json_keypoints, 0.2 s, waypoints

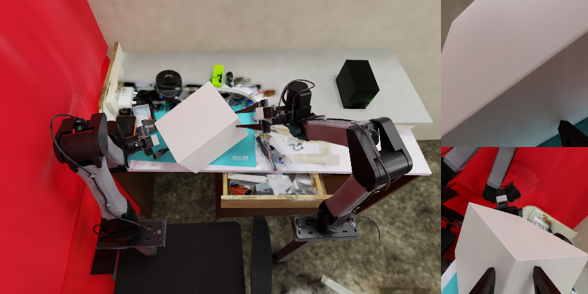R 292 -40 201, -3 100 -7, 86 6 51, 39. L 319 207 83, 37 -93 -8, -75 -25 -61, 92. Camera -191 45 861, 50 -3 -86, -4 -100 1
{"right": {"points": [295.3, -159.8, 209.3, 266.5, -42.0, 185.7, 317.0, -38.3, 215.8]}, "left": {"points": [274.9, 318.1, 92.6, 277.2, 193.1, 49.0, 361.6, 221.0, 117.2]}}

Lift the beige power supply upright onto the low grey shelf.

{"right": {"points": [285.0, -110.2, 228.6, 242.0, 1.1, 197.5, 289.0, 13.1, 227.7]}, "left": {"points": [264.7, 316.0, 113.7, 258.5, 190.7, 71.7, 342.7, 212.8, 141.1]}}
